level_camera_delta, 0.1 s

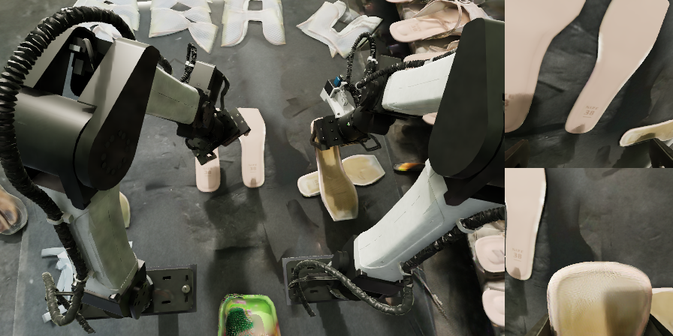R 197 614 273, -25 96 14, 94 20 27, 69. L -39 642 269, 34 94 10, 80 -34 49, 93. Camera 749, 3 95 30, 100 -3 0

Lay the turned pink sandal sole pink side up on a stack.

R439435512531467522485 L495455490476480462501
